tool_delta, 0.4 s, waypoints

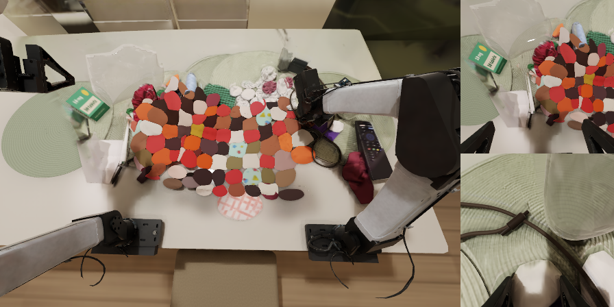R 335 546 362, 62 68 40, 56 -2 -83, 51. L -344 239 231, 1 87 50, 100 1 -5, 95. Camera 557, -1 94 34, 100 1 0

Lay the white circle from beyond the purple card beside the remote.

R531493456500499500495 L500500500
